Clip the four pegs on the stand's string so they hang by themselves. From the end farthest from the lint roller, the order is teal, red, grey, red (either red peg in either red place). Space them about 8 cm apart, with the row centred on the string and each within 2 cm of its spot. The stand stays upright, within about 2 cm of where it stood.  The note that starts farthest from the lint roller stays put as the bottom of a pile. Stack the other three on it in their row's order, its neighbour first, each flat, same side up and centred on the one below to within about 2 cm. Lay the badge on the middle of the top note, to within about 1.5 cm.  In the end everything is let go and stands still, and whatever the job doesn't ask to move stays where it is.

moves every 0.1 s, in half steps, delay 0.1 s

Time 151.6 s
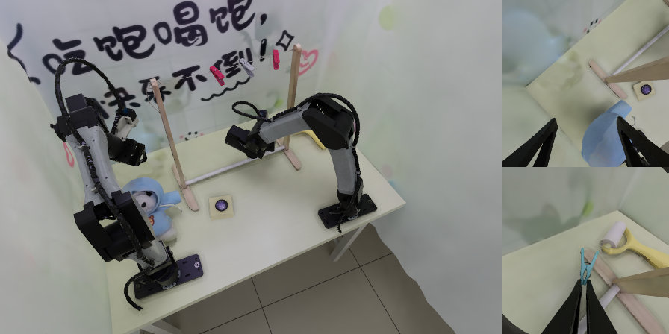C554 R516705432525553581597488478009 L416664375507591542597503477079

R481488428502472510500
R476488425502470510500
R476492421500468510500
R480494433499472508500
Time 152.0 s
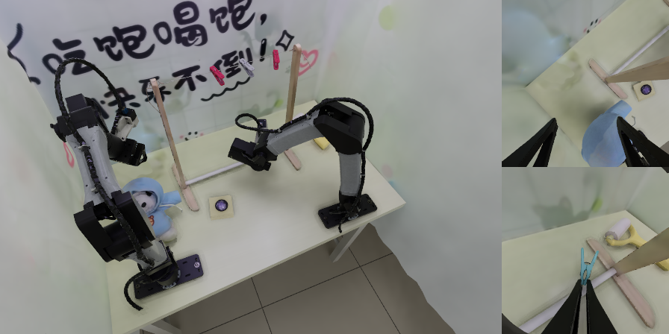C554 R514704420512553584599489492009 L416664375507591542597503477079

R479496429500470510500
R478500425500468510500
R481502430497470509500
R481510426496468509500
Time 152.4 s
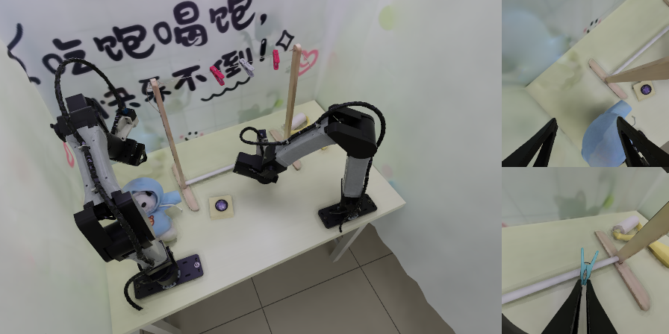C554 R513704409499552585599489508009 L416664375507591542597503477079

R481520430496468509500
R484528426493468507500
R482520444493476507500
R483522460491482508500
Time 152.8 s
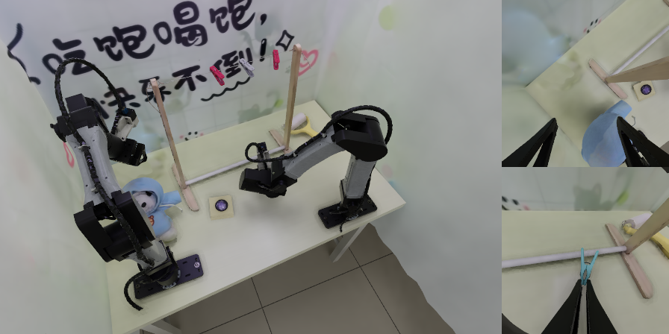C554 R512707399486552584597489523009 L416664375507591542597503477079

R486526470491486508500
R492534469491486506500
R492534469491486506500
R491534473491488504500
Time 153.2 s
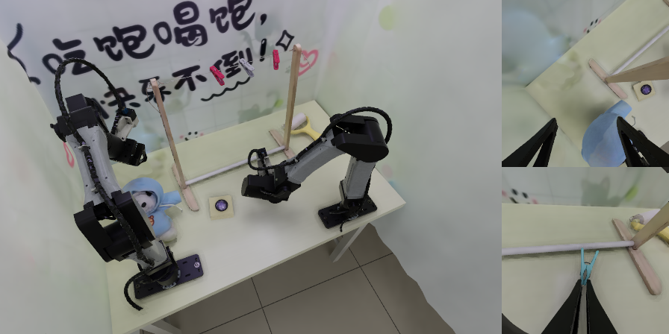C554 R512710396481553583595490528009 L416664375507591542597503477079

R492532477491490504500
R492532477490490502500
R494532479492492501500
R494534481492492501500
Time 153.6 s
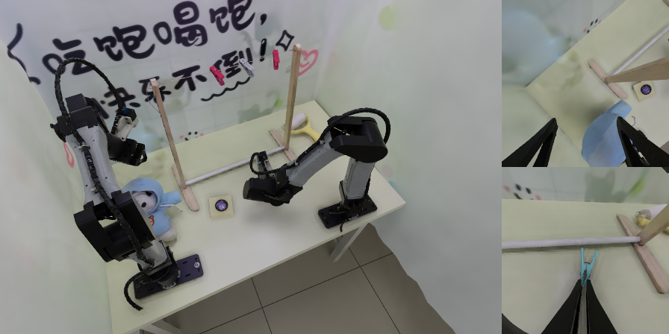C554 R511713394478554582595492531009 L416664375507591542597503477079

R495528485494494501500
R496524487494494501500
R494520487494494501500
R496518487494494501500
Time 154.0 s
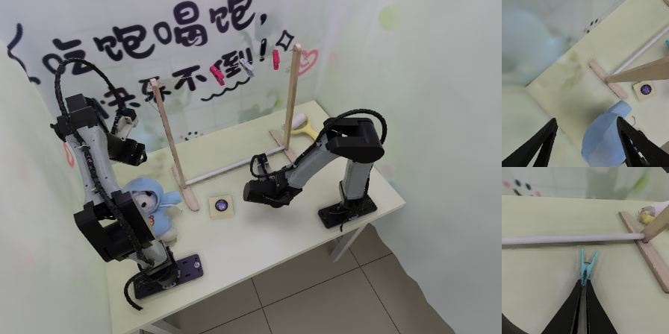C554 R511715394477554581595493531009 L416664375507591542597503477079

R498518486494494499500
R499518486494494499500
R499518486494494499500
R499518486494494499500
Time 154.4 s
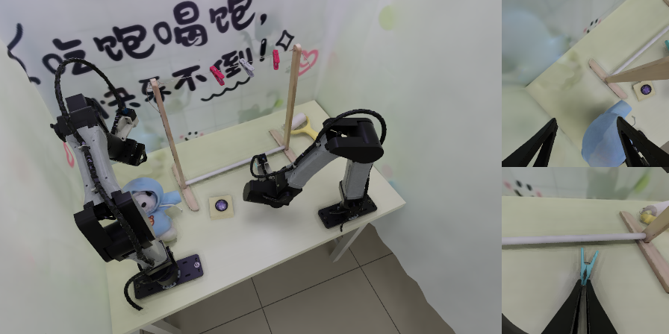C554 R511715394477554581595493532009 L416664375507591542597503477079

R498514488494496499500
R497508492
R497504496
hold
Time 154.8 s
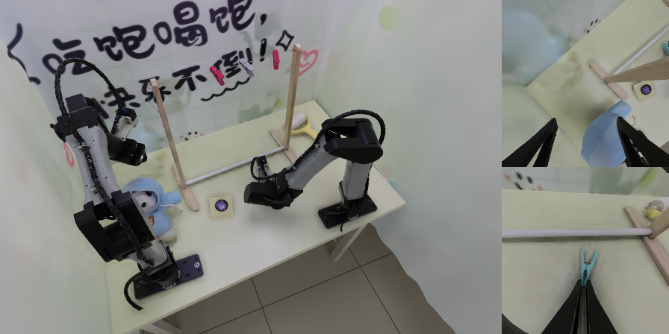C554 R511717392476556579594493534009 L416664375507591542597503477079

hold
hold
hold
R500498502502500500521
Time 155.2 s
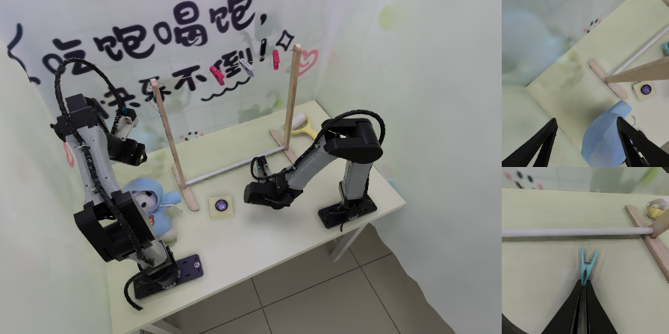C554 R511717392475556579594494534009 L416664375507591542597503477079

R500498500502500500521
R500498500502500500513
hold
hold
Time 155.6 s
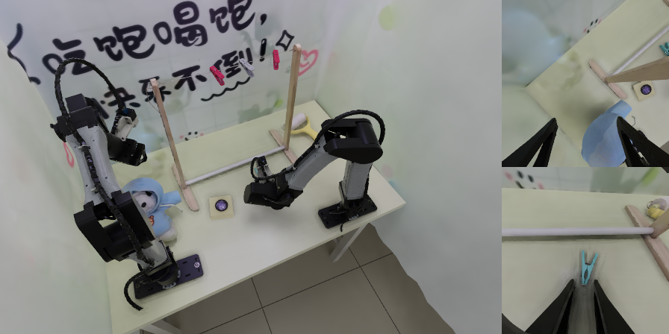C554 R511717392475556579594494534029 L416664375507591542597503477079

hold
R500482502
R500466502
R499458504487502496500
R493450505471504495500
R489456506456506494500
R497470507449506487500
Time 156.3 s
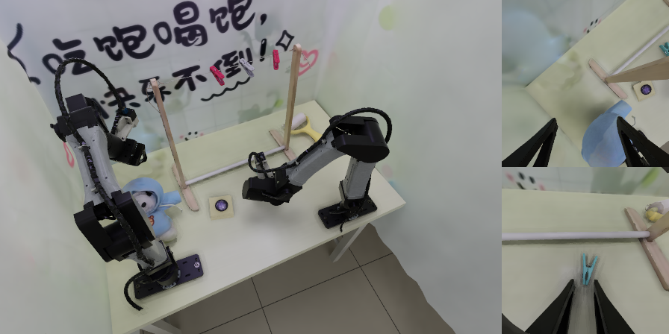C554 R509712392477561576594494534029 L416664375507591542597503477079

R506486501443504480521
R508488499441504478521
R506486499441504478512
R506490501439504479500
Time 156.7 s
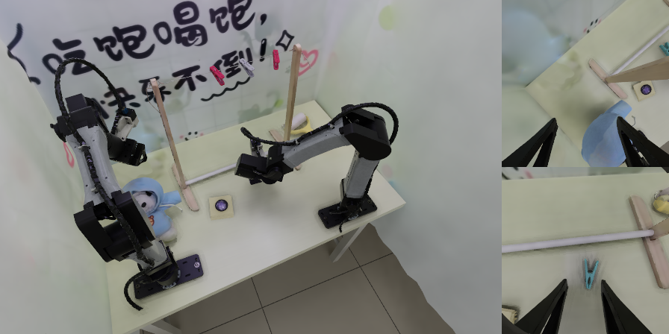C554 R507708395484579560596497529049 L416664375507591542597503477079

R509504503439502479500
R513514502437502477500
R512516500435500479500
R508512499436500483500
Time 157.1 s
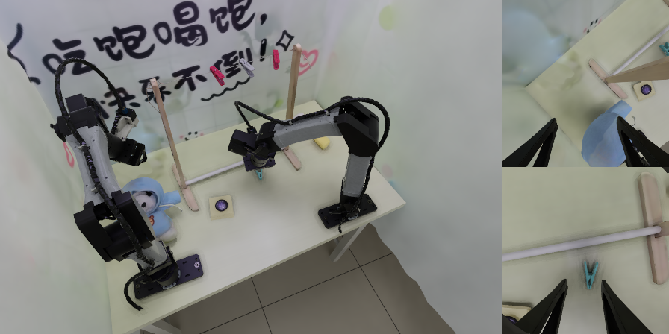C554 R506707400493592538597497524050 L416664375507591542597503477079

R509502496437500487500
R511496494437502487500
R513486494435502487500
R515482493435502489500
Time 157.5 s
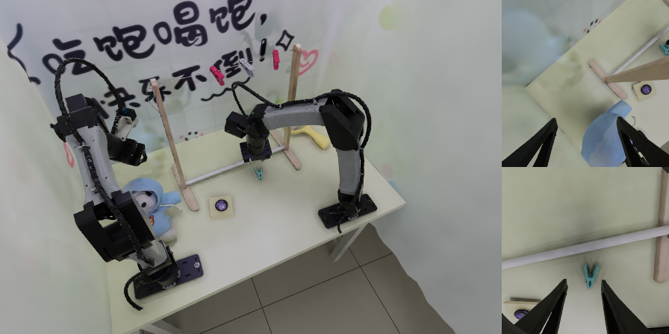C554 R505707404499599512598498521050 L416664375507591542597503477079

R518488487441502490500
R523498480450500491500
R520504474456500492500
R516504477462500495500
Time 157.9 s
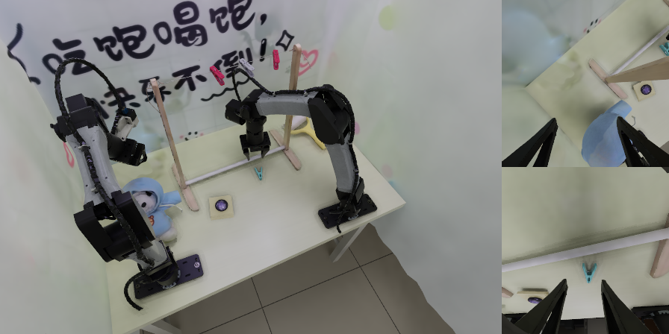C554 R506707406504599489598499519050 L416664375507591542597503477079

R511496482473500499500
R510490486482500501500
R506488487486500501500
R504488489488500500500
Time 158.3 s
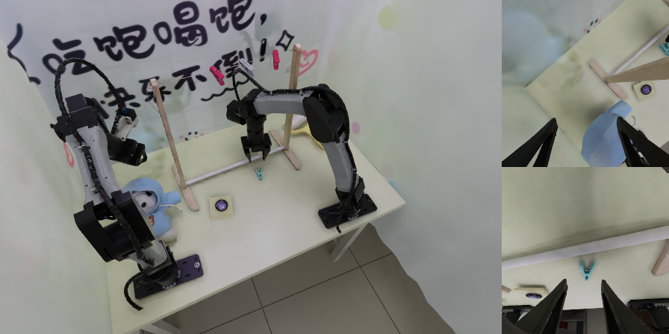C554 R507709405505598480598498519050 L416664375507591542597503477079

R504488491490502502500
R504490491490502502500
R505494493492502499500
R503494495
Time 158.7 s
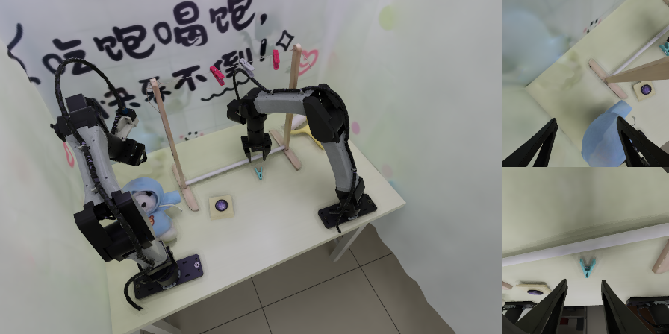C554 R507708404505597477598499519050 L416664375507591542597503477079

R502496498
hold
hold
hold
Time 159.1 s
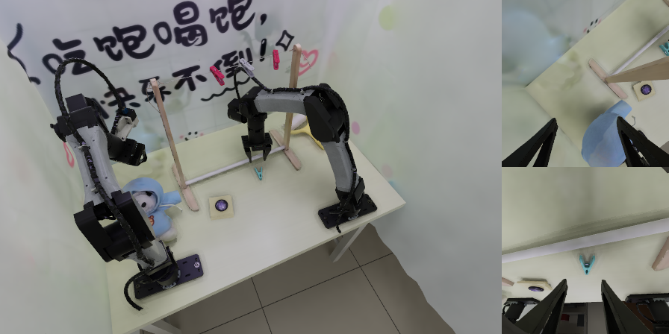C554 R507707404505597475598500518050 L416664375507591542597503477079

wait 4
R504520497
R505538495
R509548492
R505544495
R498538498
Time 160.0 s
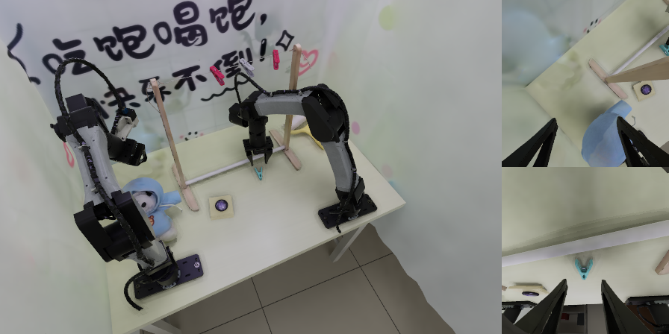C554 R509711403506596474598498518050 L416664375507591542597503477079

R494532501
R496530499
R498528498
R499526496
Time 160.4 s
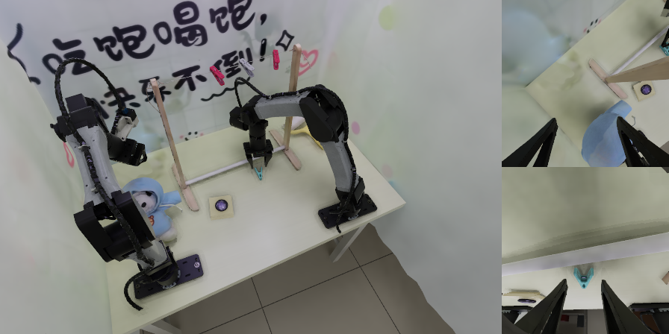C554 R509715403505597475598499518050 L416664375507591542597503477079

R499522496
R499522496
R499524494
R501520494
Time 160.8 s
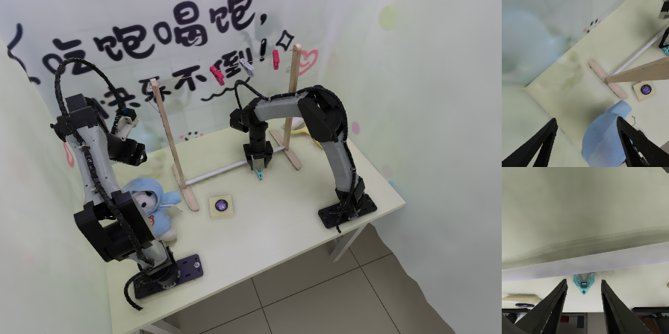C554 R509718403505597475598500518050 L416664375507591542597503477079

R501516494
R501510496
R501508496
R501508494
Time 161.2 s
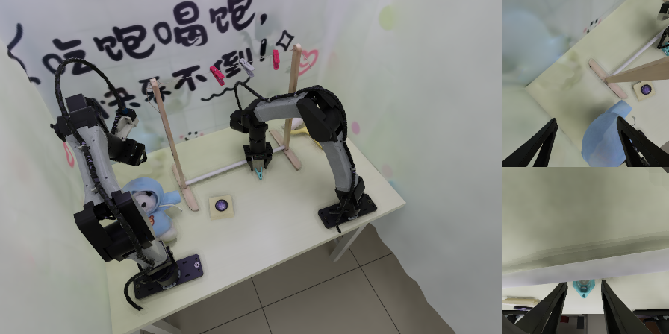C554 R509719403505597475598500518050 L416664375507591542597503477079

R501508494
R501506496
R500504498
hold
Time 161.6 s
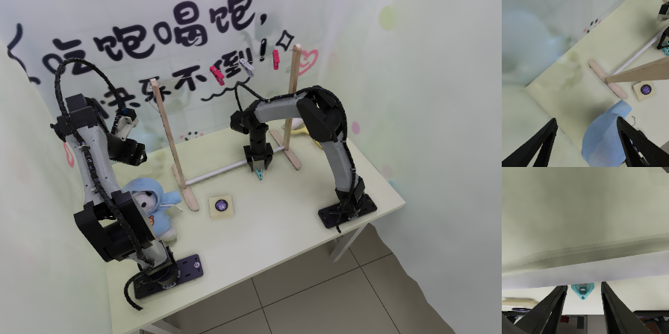C554 R509719403505597475598500518050 L416664375507591542597503477079

hold
R500502498502500500460
R500502498502500500460
R500502498502500500478
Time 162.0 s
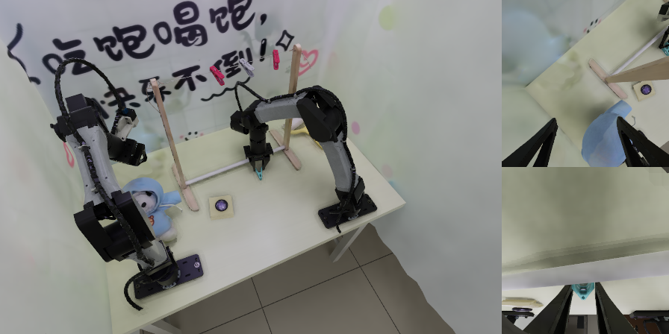C554 R509719403505597475598500518024 L416664375507591542597503477079

R502502500502498500495
R502502500502498500495
R502502500502498500495
R500490500502498500505
R500478502
R500466502
R500454502
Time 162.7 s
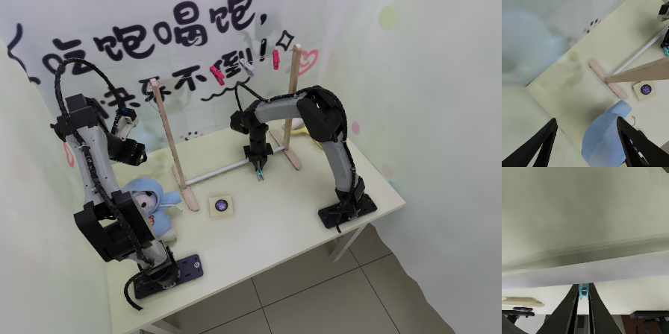C554 R509719402505597475598500518015 L416664375507591542597503477079

R500456502
R497460505
R497466505
R495466505
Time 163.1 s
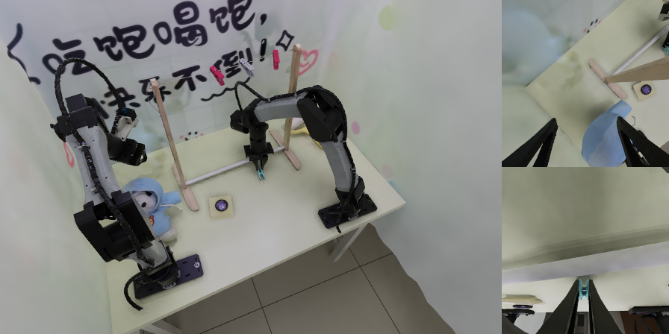C554 R510718402506596474598499518015 L416664375507591542597503477079

R493466505
R493466505505498503500
R495470505
R496478503
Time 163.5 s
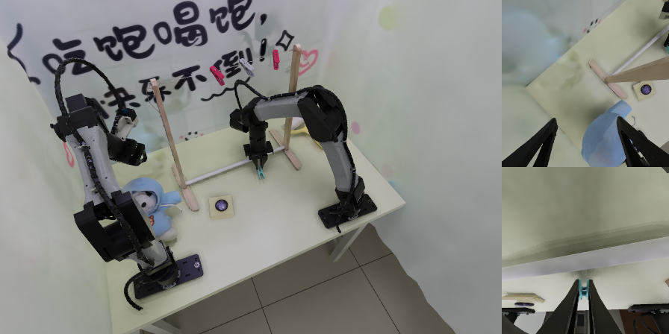C554 R509716402506596474598499518015 L416664375507591542597503477079

R500488502
hold
hold
hold
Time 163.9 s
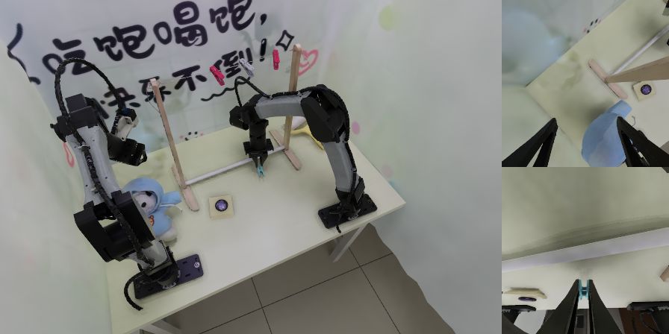C554 R509714403506597475598499519015 L416664375507591542597503477079

hold
R493482505509490503500
R486460511517480505500
R480452514528470509500
R478448514532462510500
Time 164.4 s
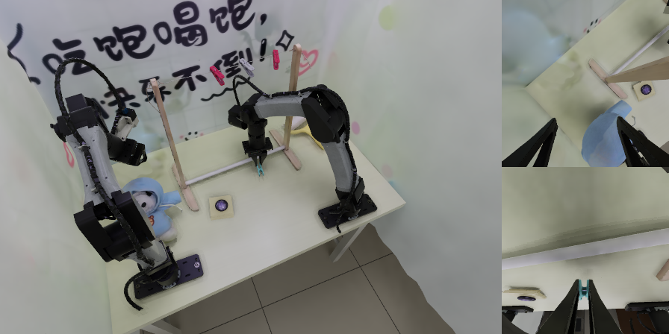C554 R508711403506598480597499523015 L416664375507591542597503477079

R480456512534458510500
R478464514536458510500
R475464517539458511500
R475462517539456511500
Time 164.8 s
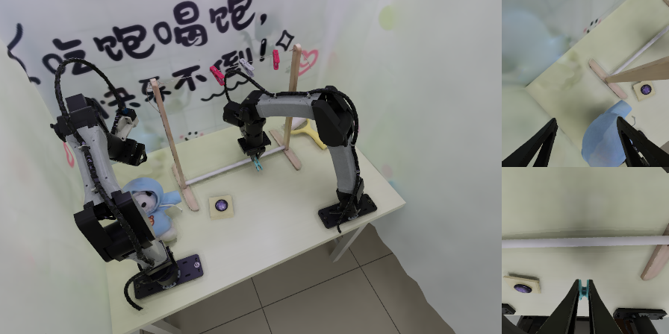C554 R504703403503600497591499542015 L416664375507591542597503477079

R476462513539456511500
R475462511538456509500
R475460509538456509500
R473454509539456511500
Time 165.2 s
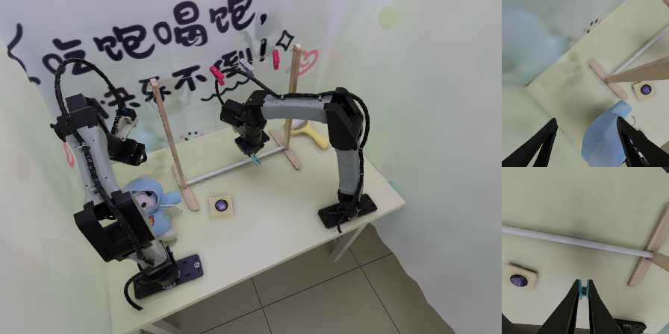C554 R502695403496599514579494561015 L416664375507591542597503477079

R475450509541456511500
R473446509541458511500
R471442507541458511500
R469440506541458511500
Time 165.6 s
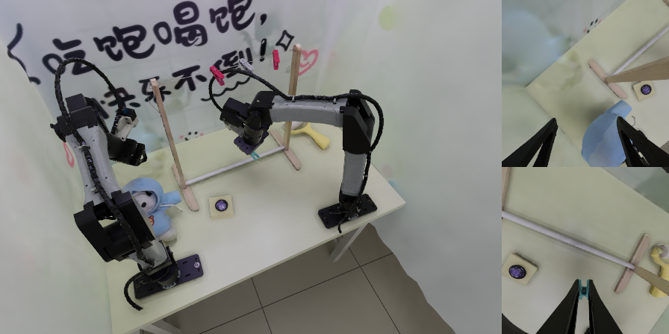C554 R499686402486595529564486575015 L416664375507591542597503477079

R470440505543458511500
R468436504543458511500
R464434504543460511500
R458432506545460512500
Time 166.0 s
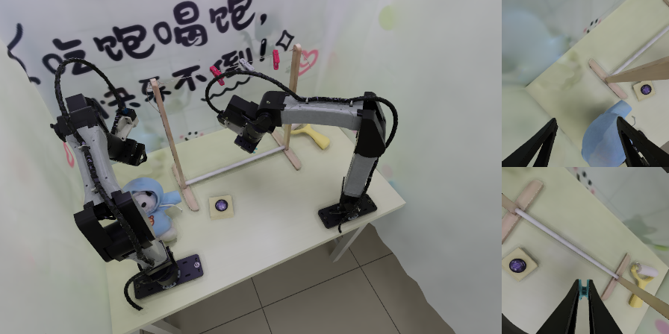C554 R496676400474587541548474584015 L416664375507591542597503477079

R454432506545460512500
R450430505547460512500
R446430504547462512500
R442428502547462512500
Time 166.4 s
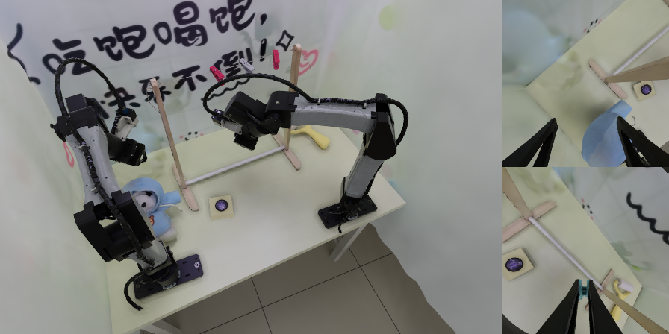C554 R492666399461577551531459586015 L416664375507591542597503477079

R441428499547464512500
R438424495547464514500
R439418491548464516500
R439414487548464518500
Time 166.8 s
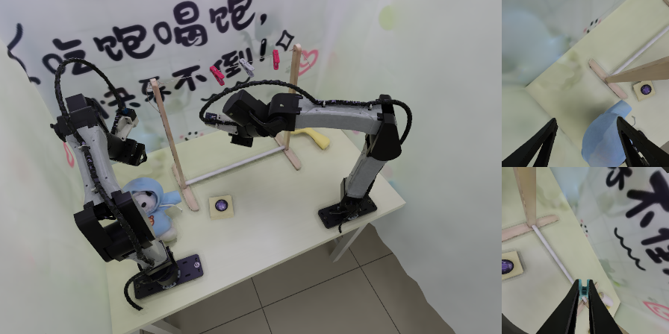C554 R485657397449565556515442580015 L416664375507591542597503477079

R444412482548464518500
R447414479548464518500
R455414474548464516500
R460412471548464516500
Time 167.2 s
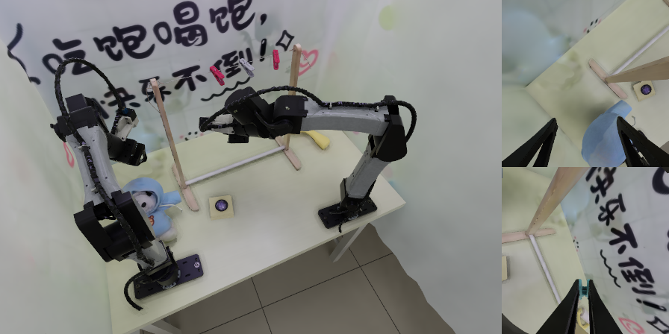C554 R479646394436551557502427568015 L416664375507591542597503477079

R466410468548464518500
R471408465548464518500
R475408462548464520500
R478406455548462520500
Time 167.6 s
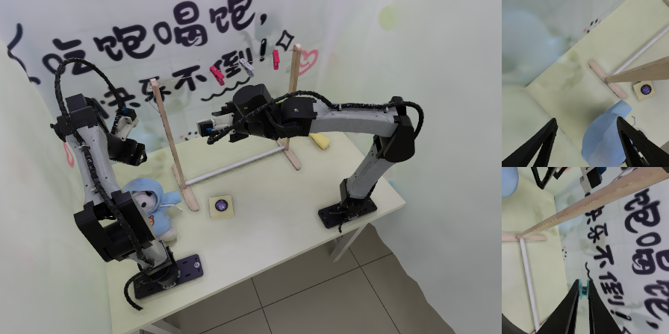C554 R476635389425537554493414550015 L416664375507591542597503477079

R482408455548462520500
R486404454548462520500
R486404458549462522500
R486404458549464522500
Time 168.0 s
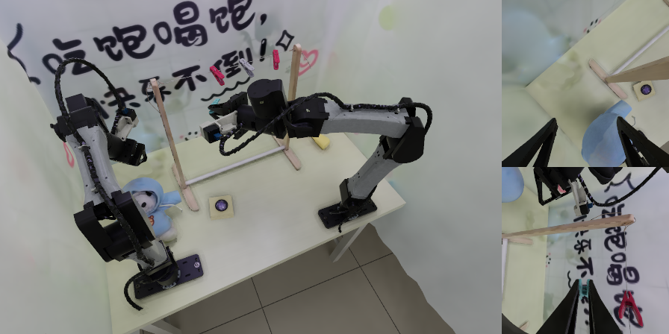C554 R476624383415523547490405528015 L416664375507591542597503477079

R467414477546466520500
R450422495542470521500
R453438500530478519500
R462452501519486517500
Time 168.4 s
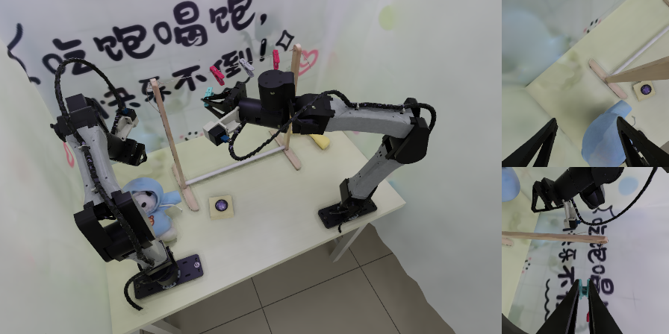C554 R474614381408511537491401507015 L416664375507591542597503477079

R475468494511490514500
R481472495505492515500
R481472497503494516500
R482474499502496514500
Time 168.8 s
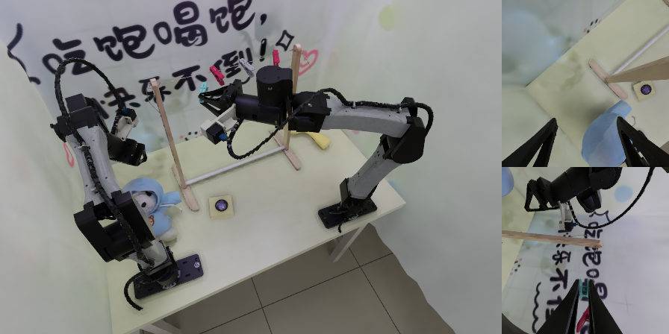C554 R472612380406508534492400501015 L416664375507591542597503477079

R484478501502498512500
R491482504500498510500
R496482503499500508500
R500486502499500506500
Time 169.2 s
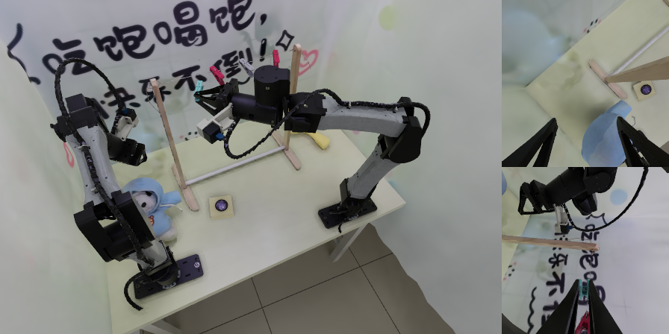C554 R469611380405504532495400500015 L416664375507591542597503477079

R500492500
hold
hold
hold
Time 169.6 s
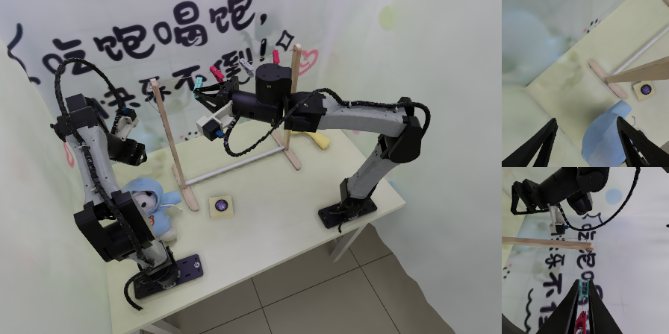C554 R469609380405502532498400500015 L416664375507591542597503477079

R500504500
R500504500
R500504500
R500504500
R500504500
R500504500
R500504500
R500504500
R500504500
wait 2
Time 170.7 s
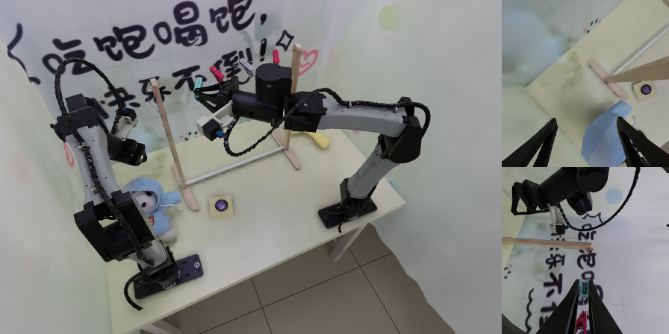C554 R469609380405502532498400501015 L416664375507591542597503477079

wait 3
R486500499
R475500498
R473500499
R475500498
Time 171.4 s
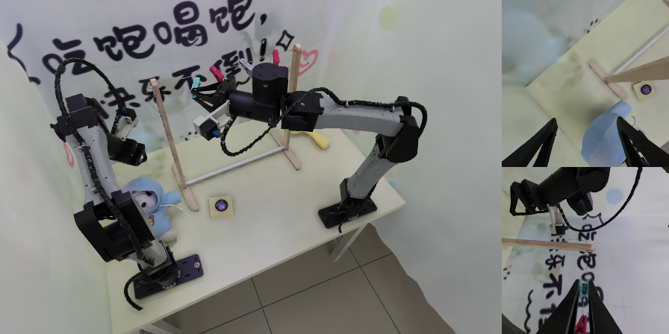C554 R467609381405503532497400501015 L416664375507591542597503477079

R482496499
R483492497
R483494497
R483496497
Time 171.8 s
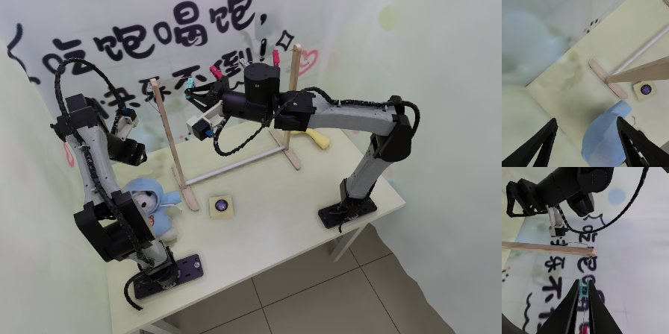C554 R464609381405503532497400501015 L416664375507591542597503477079

R490496502
R495496505
R501496504
R500494502
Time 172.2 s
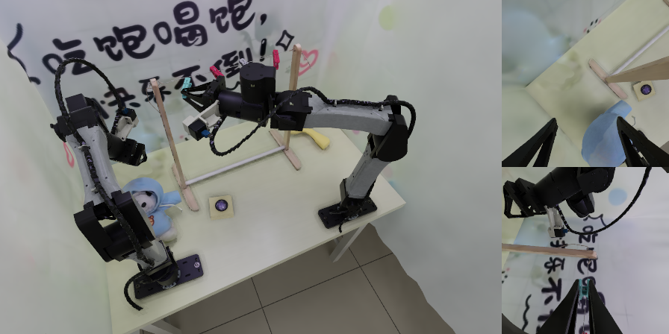C554 R462609381405503532497400501015 L416664375507591542597503477079

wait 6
R500496502
R499496504
R499496508
R500496510
R500500512
R498502513
R498502511
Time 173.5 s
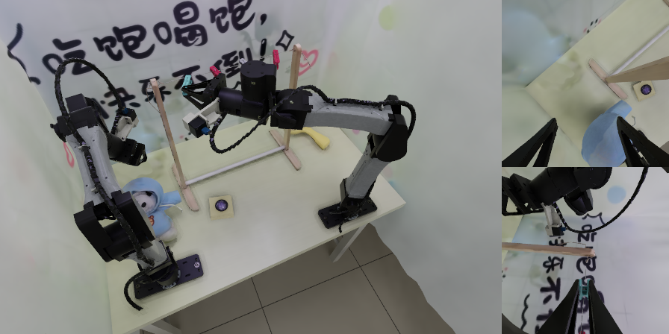C554 R462609382406503533497400501015 L416664375507591542597503477079

R498502511
R496500511
R494500513
R492498514
